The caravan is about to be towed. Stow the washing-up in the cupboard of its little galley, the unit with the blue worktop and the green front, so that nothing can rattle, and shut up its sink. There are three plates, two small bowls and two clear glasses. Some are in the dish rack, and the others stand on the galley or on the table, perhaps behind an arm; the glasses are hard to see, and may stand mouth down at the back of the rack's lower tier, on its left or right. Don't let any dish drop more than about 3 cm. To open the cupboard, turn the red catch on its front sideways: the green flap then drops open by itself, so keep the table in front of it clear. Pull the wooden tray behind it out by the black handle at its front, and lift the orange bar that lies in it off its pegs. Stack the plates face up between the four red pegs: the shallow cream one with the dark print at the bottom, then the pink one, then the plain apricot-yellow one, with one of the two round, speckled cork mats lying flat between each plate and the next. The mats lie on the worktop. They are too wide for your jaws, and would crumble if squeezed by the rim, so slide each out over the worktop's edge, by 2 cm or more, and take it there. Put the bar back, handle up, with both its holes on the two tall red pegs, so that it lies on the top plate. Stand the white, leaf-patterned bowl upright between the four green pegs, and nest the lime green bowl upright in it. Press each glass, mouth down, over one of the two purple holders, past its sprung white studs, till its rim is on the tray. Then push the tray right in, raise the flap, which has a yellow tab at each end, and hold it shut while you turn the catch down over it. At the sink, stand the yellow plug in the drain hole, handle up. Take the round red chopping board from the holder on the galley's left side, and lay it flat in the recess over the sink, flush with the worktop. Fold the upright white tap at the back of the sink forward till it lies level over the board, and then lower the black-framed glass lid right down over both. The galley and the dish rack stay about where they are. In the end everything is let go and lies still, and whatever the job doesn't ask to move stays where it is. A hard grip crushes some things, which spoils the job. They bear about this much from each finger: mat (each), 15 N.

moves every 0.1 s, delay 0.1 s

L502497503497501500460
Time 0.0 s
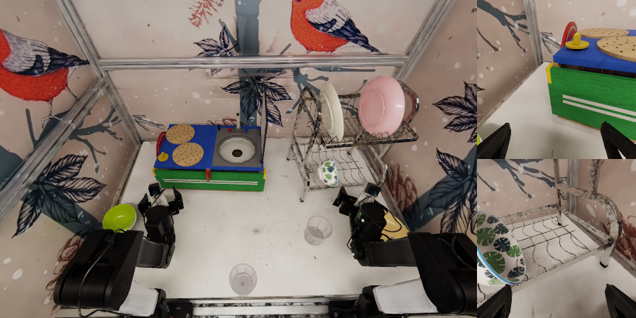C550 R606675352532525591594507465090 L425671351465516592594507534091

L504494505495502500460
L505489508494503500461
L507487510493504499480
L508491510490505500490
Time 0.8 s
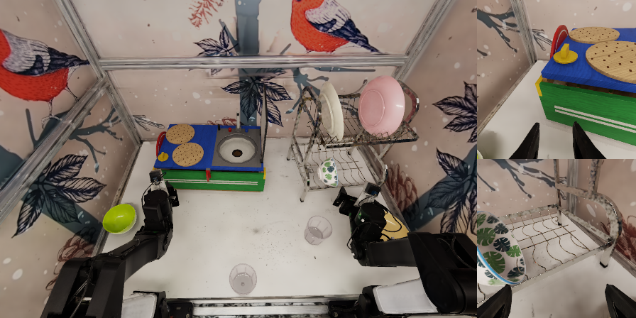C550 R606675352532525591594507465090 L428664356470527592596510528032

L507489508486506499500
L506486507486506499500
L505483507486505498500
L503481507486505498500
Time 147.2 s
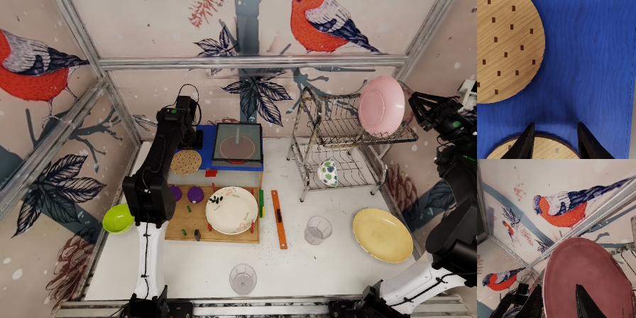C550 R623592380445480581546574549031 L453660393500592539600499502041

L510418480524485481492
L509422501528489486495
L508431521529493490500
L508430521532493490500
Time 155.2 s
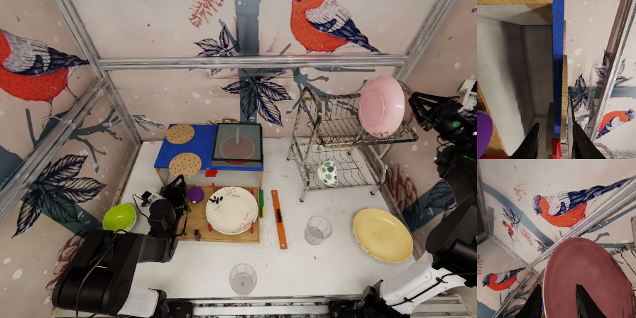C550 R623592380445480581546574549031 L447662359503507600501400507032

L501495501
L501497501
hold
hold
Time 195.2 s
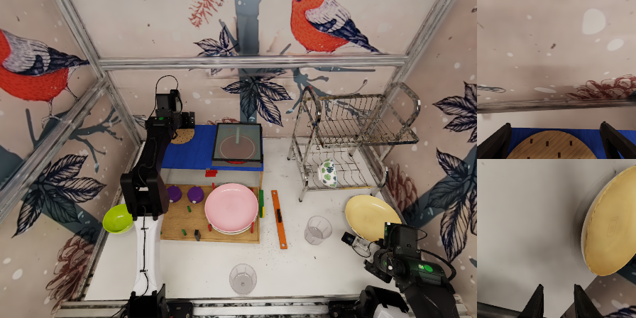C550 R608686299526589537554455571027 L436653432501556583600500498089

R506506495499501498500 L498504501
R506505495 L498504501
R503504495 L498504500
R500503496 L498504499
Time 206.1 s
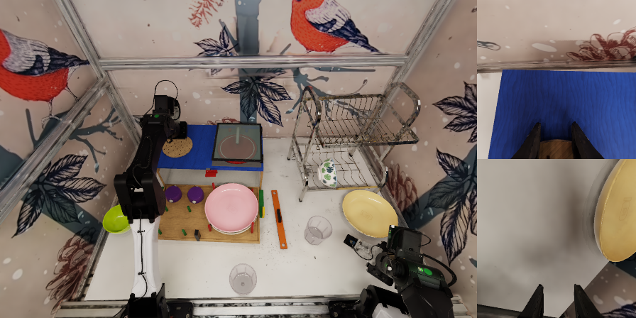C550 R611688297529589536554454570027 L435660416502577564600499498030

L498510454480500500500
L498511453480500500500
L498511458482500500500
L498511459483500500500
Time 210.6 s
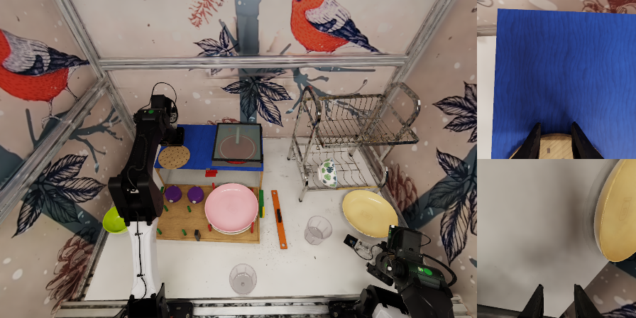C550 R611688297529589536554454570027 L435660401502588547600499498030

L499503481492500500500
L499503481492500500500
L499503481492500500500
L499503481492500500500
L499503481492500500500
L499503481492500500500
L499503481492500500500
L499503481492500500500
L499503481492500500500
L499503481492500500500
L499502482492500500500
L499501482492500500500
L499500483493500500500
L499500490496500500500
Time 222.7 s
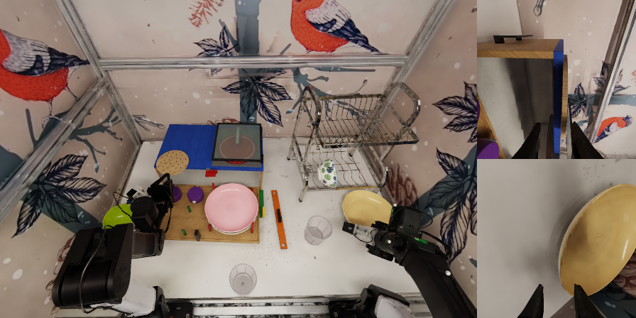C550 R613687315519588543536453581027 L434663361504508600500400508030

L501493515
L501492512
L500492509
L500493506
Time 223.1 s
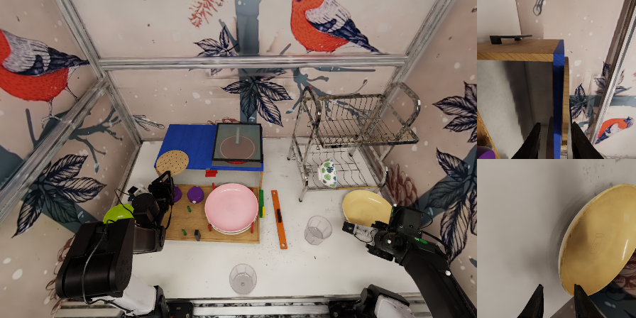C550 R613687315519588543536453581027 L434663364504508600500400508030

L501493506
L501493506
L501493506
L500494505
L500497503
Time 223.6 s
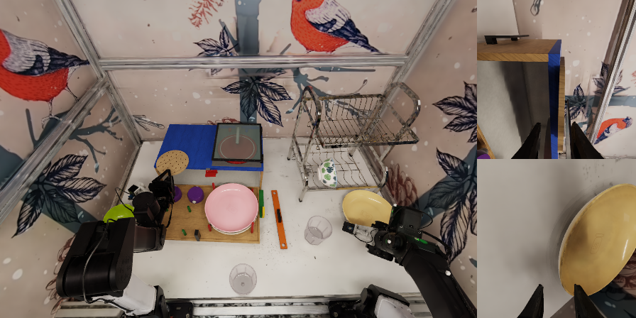C550 R613687315519588543536453581027 L434662365503507600501400507030

hold
hold
hold
L500499500500500500495
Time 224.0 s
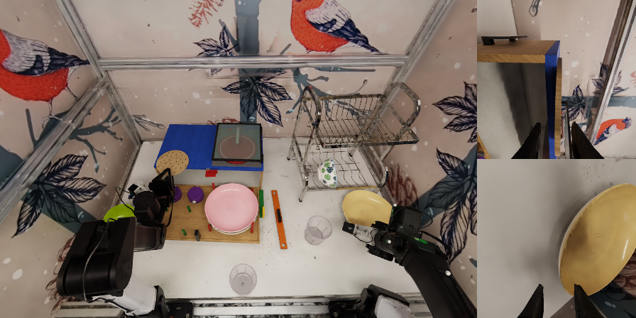C550 R613687315519588542536453581027 L434662365503506600501400506030

L500499500500500500495
L500500500500500500495
L500500500500500500495
L500500500500500500495
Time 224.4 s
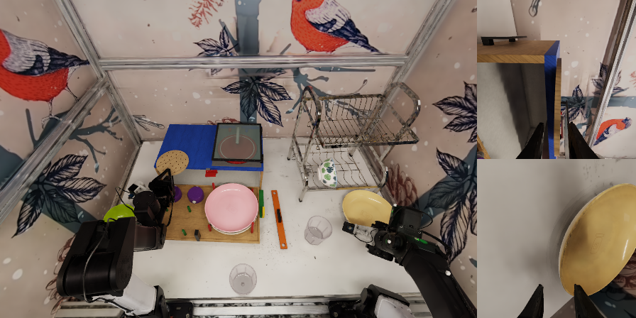C550 R613687315519588542536453581027 L434662366503506600501400506023

L500500500500500500495
L500500500500500500495
L500500500500500500495
L500500500500500500495
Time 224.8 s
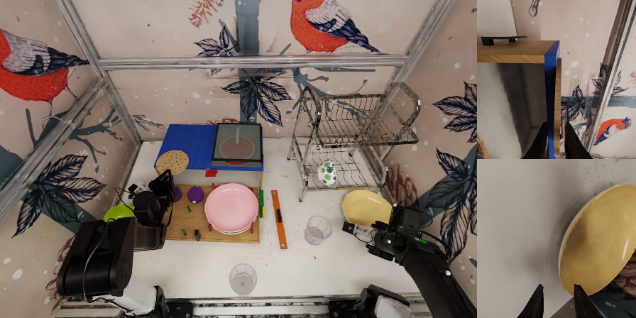C550 R613687315519588542536453581027 L434662366503506600501400506016

L500500500500500500495
L500500500500500500495
L500500500500500500495
hold
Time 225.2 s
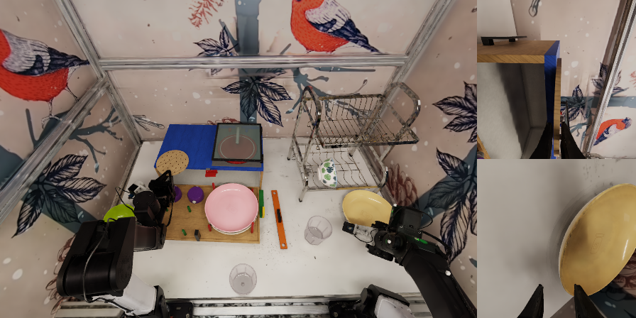C550 R613687315519588542536453581027 L434662366503506600501400506007

hold
L500503499
L500503499
L500496496
L500489493
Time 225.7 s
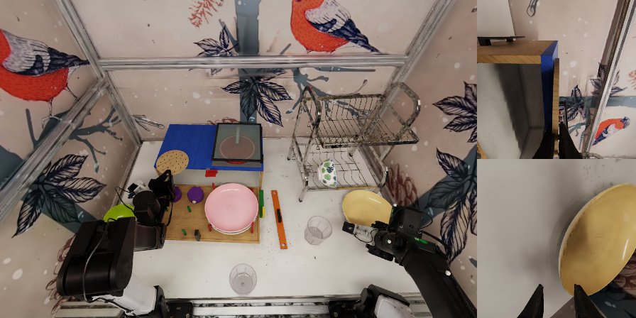C550 R613687315519588542536453581027 L434661366503505600501400505005

L500482490
L500479488
L500488491
L499497495
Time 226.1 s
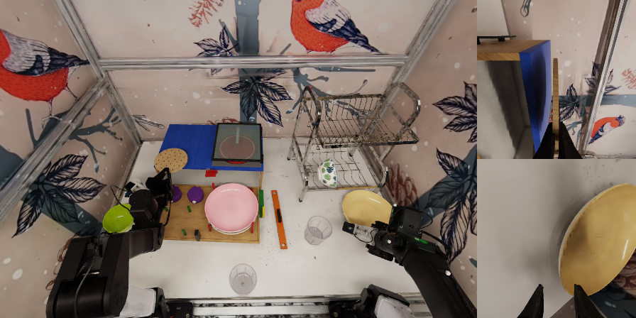C550 R613687315519588542536453581027 L434654363502503600501400503005

L499504498497500500500
L499503498
L499499498
L499497498
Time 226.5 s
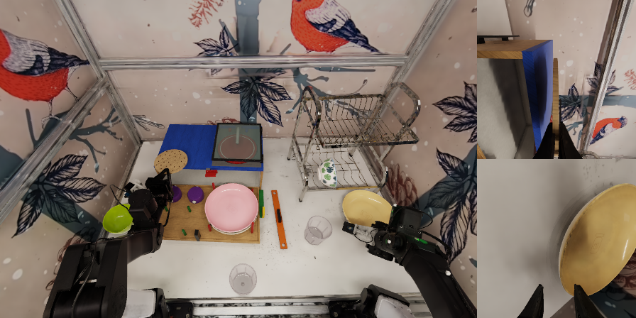C550 R613687315519588542536453581027 L434655363502507600500400507005

L499496498
L500496498
L501497499
L501499499
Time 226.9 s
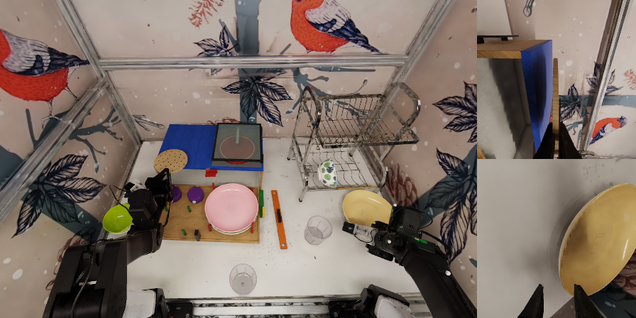C550 R613687315519588542536453581027 L434655363502506600500400506005

hold
hold
L511494490500503497500
L520487481499505494500
L524485477499506493500
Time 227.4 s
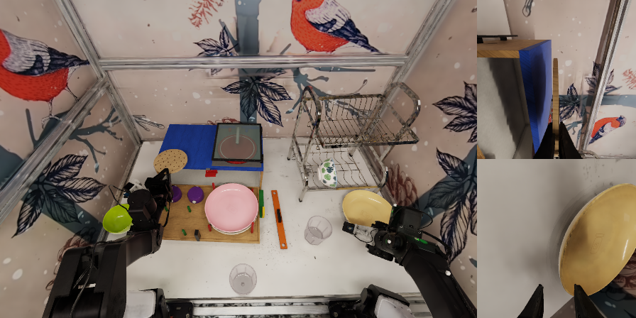C550 R613687315519588542536453581027 L435653361503506600500400506005

L529488478496507492500
L529498481491507492500
L531505482487507493500
L530506484485507495500
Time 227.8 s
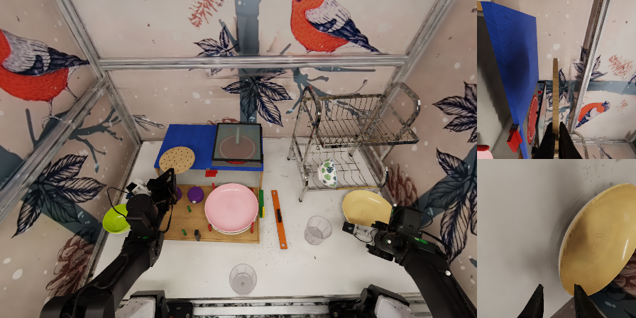C550 R613687315519588542536453581027 L445644354512502599495400503005

L527507486484506497500
L525503488484504499500
L524500485485504500500
L524501482485504502500
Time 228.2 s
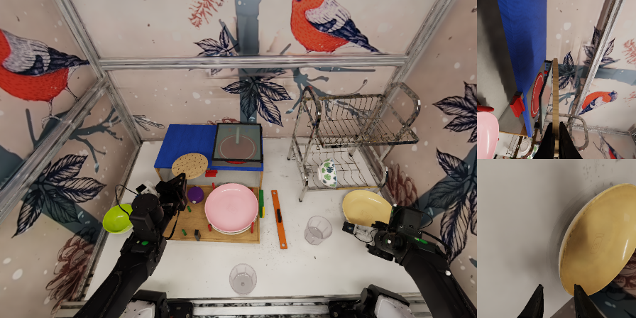C550 R613687315519588542536453581027 L456643348523512597494401514005

L523504479484504504500
L523507477483505505500
L524515476483506507500
L525522476483506509500
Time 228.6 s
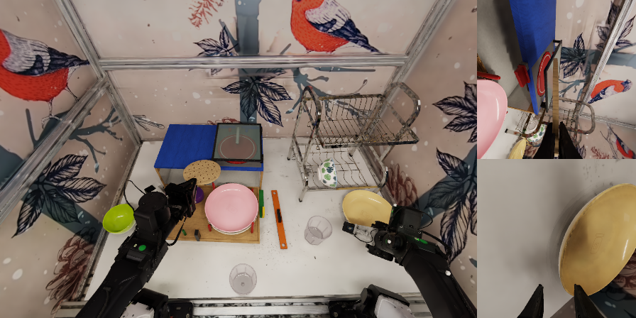C550 R613687315519588542536453581027 L466641341532523592499403525005

L520524481485505509500
L518529486487504510500
L517531491489504510500
L519534494490505510500
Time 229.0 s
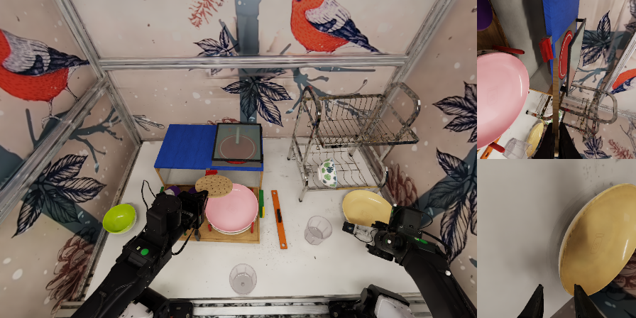C550 R613687315519588542536453581027 L474648334538538584509408538005

L513527496493504509500
L509525497494503508500
L507524497495502508500
L508527497495502508500
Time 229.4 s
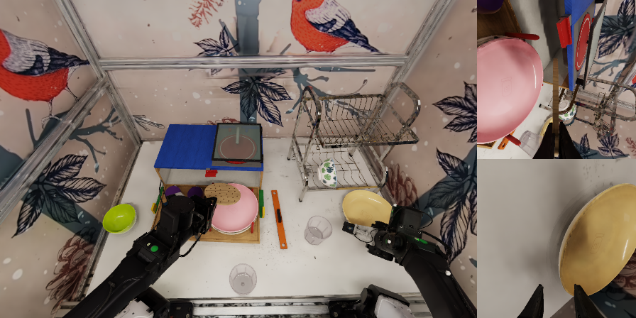C550 R613687315519588542536453581027 L480654332541545579517411542005

L507526498495502507500
L505521499496501506500
L504516501498501505500
L504513500499501504500
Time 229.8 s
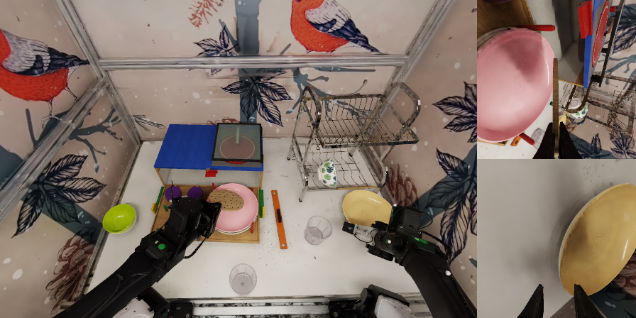C550 R613687315519588542536453581027 L483660330542552575523414546005

L504513500499501504500
L504514500499501504500
L504514501498501504500
L501512501499500504500
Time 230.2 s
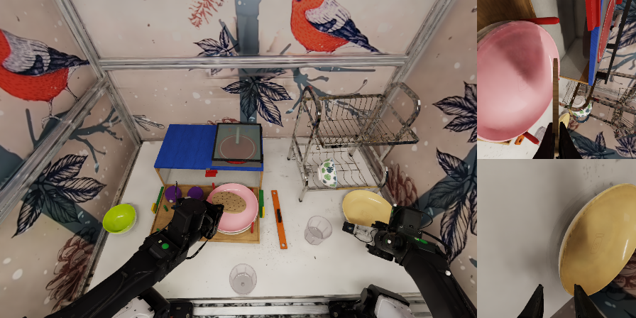C550 R613687315519588542536453581027 L485663330543553573526415547005

L500509501499499503500
L500506501
L499506501500499503500
L498506502500499503500
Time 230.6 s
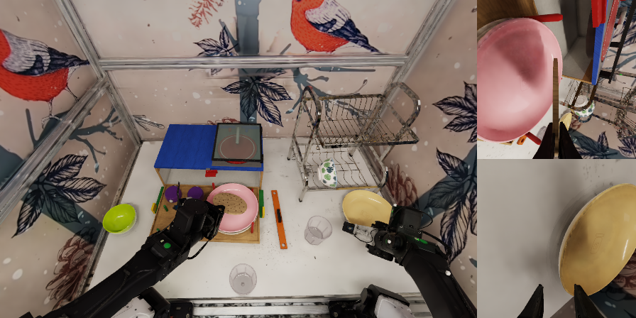C550 R613687315519588542536453581027 L485663330543554573526416547005

L498506502500499503500
L498506501
L499505501
L499503500
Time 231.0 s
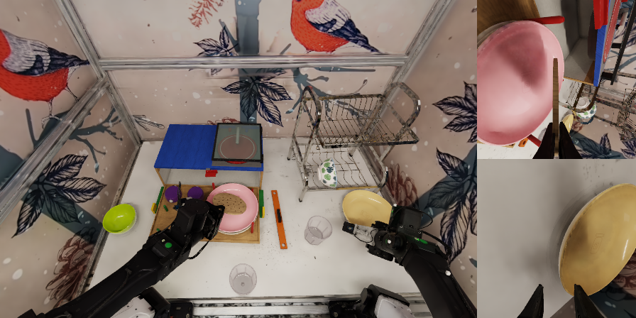C550 R613687315519588542536453581027 L485664330541555573528416547005

hold
hold
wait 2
L502504502
L504508504
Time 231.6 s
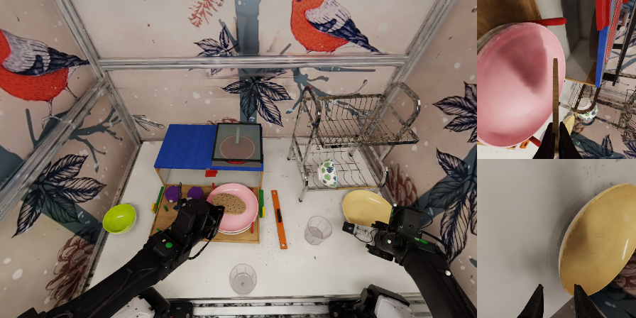C550 R613687315519588542536453581027 L485665330541555573528416547005

L505512506
L505512506
L505509507
L505506507
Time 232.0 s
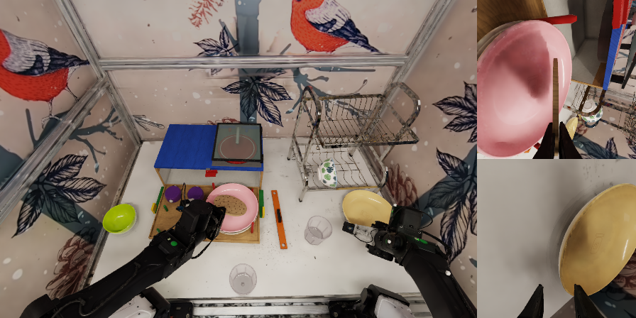C550 R613687315519588542536453581027 L486670331540556572529417548005

L504504506
L504504506
L504505505
L504506505
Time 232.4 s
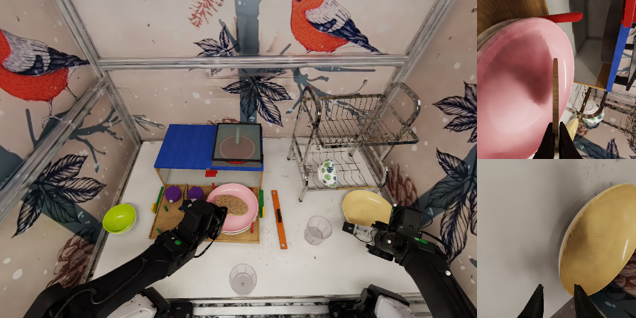C550 R613687315519588542536453581027 L487672333541556572529417548005

L503504504
L502501503
L501499502
hold
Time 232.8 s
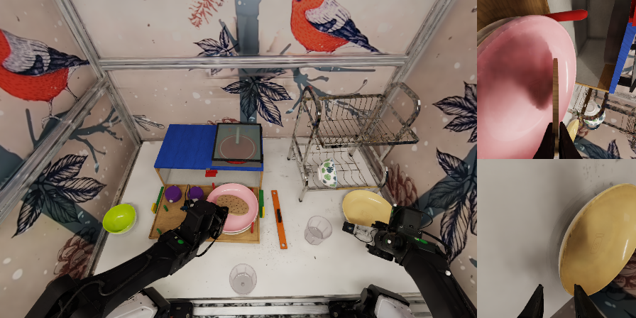C550 R613687315519588542536453581027 L487673334541555573529417547005

hold
hold
L500501500499500500523
L500501500499500500523
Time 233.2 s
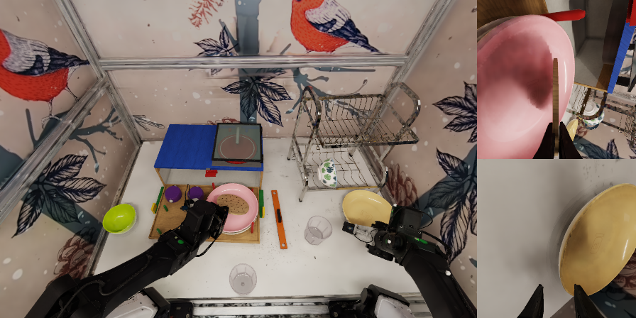C550 R613687315519588542536453581027 L488673334541555573528416547010

L500501500499500500513
hold
hold
hold
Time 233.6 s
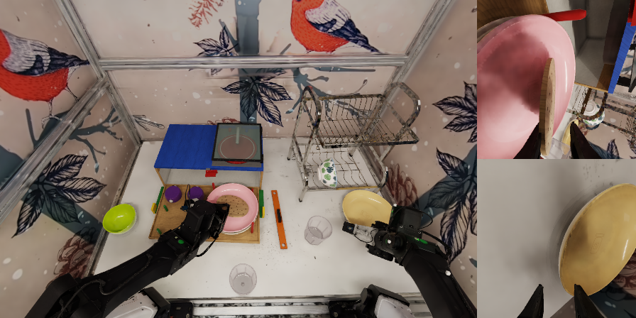C550 R613687315519588542536453581027 L488673334541555573528416547027

L501498502497500501500
L502497504493500503500
L502503502487500507500
L501509498483501509500
L497520492478501512500
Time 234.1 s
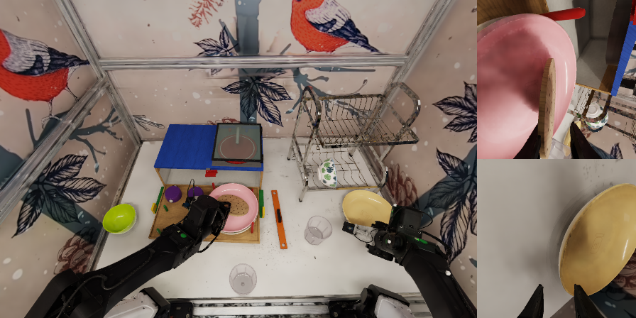C550 R613687315519588542536453581027 L489673336539560570532420551027

L494528487475500513500
L491522483477500512500
L490513481480500510500
L488498479485500506500
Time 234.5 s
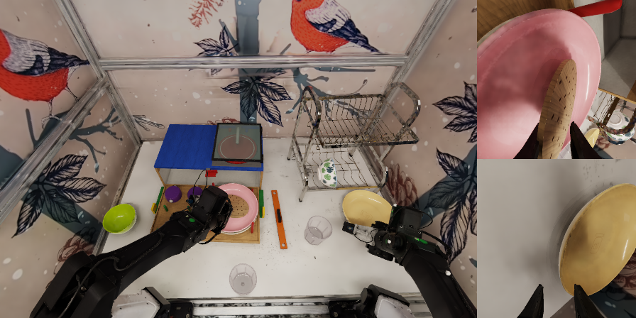C550 R613687315519588542536453581027 L488678334531576557541435565027

L488489478490499504500
L487482477493499502500
L487476477495499501500
L491480484496499500500
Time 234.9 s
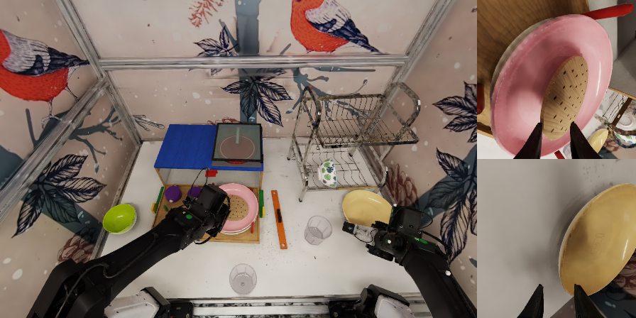C550 R613687315519588542536453581027 L485674329528581551543442569027

L494490489496499500500
L495499491495499501500
L496500492496499501500
L498499493496499500500
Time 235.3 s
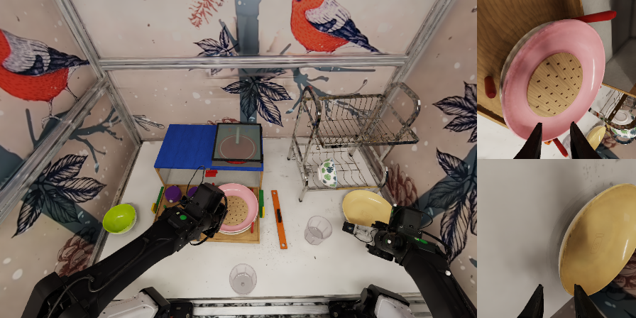C550 R613687315519588542536453581027 L484672328527582551543443569027

L498498494497499500500
L499497496
L500497497
L500497498
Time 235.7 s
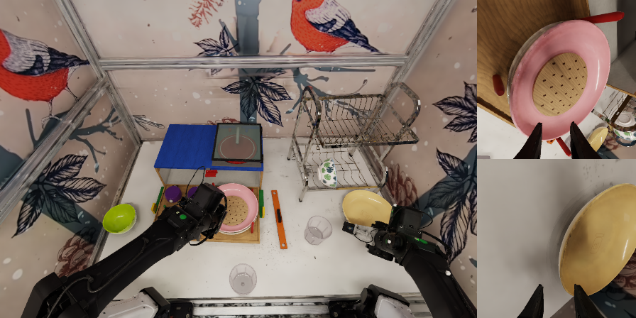C550 R613687315519588542536453581027 L483672327526583549543445571027

hold
hold
hold
hold
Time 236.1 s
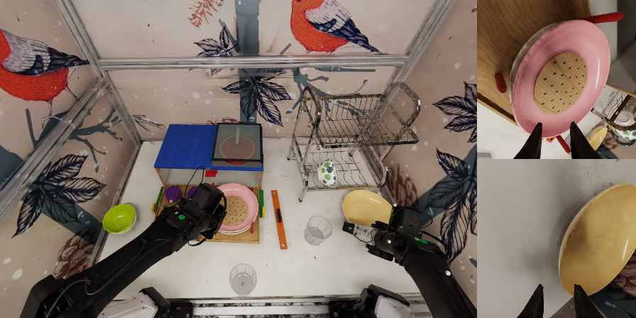C550 R613687315519588542536453581027 L483671326526583548543445572027

L491489502503504497512
L481478502506508495512
L475471502508510494507
L475471498509514495500
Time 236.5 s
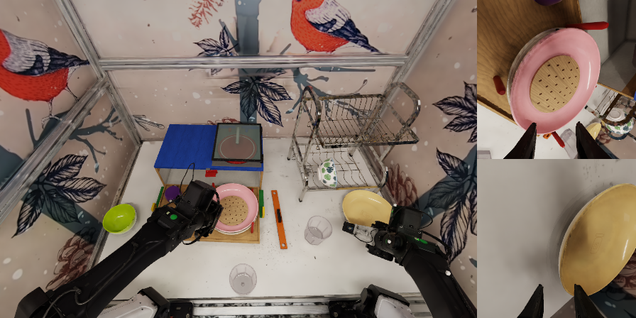C550 R613687315519588542536453581027 L479666328531580552540440569039

L479475495507518496500
L484480495506517498500
L485476497508518498500
L485472498509519497500
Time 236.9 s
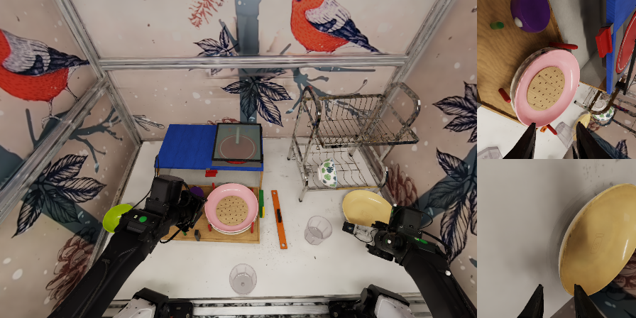C550 R613687315519588542536453581027 L469657329539573556542432561039

L488475499509517497500
L485474499510517497500
L484474498510518497500
L488479498509516497500
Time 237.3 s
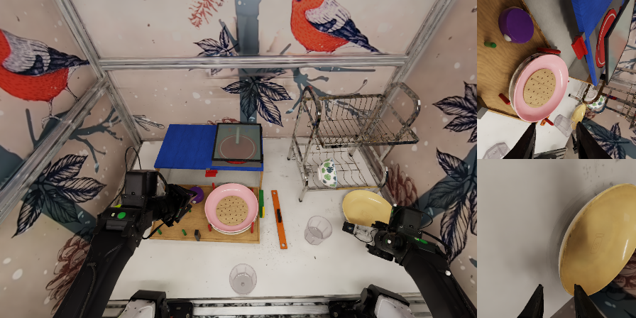C550 R613687315519588542536453581027 L461648330546567558545426550039

R502506503 L484483498510515497500
R504512506 L480488495511516496500
R504512506 L483491496509513496500
R504514507 L482493495512512495500
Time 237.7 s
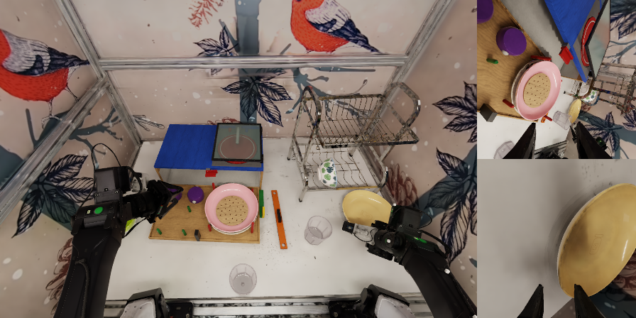C550 R614689315519589542536454581027 L451642330552561561545421541039

R504513507 L486495493512513495500
R505512508 L481497493512510494500
R504509506 L489499495510509495500
R503508506 L494497495510509496500
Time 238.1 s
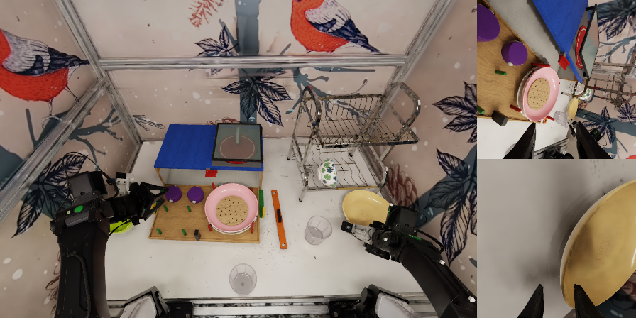C550 R615693317519589541537455581027 L443641329556553563544416532039

R502507505 L495497496509509496500
R502509504 L494498497508507496500
R502509503 L493498498507506496500
R501508503 L497497497507506496500
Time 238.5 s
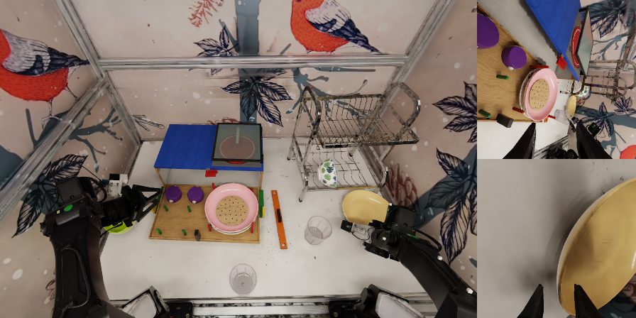C550 R616694318520589542537454581027 L438641328559548565544413524039

R501507502 L497497497507505496500
R501507502 L497498498506504496500
R500507502 L496498498506504495500
R500507501 L497498499505504495500
